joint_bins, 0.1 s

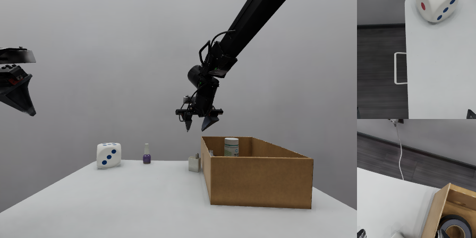R joints 28 123 95 -24 8 8, 506 -68 141, 58 16 -80, 27 -96 0, 52. L joints 18 45 34 -33 16 15, 258 333 205, 70 -6 -71, -8 -100 0, 78. Camera -37 -12 194, 100 1 -3, 1 -100 -1

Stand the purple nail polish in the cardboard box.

135 136 134 135 123 121 135 128 128 128 128 128 128 243
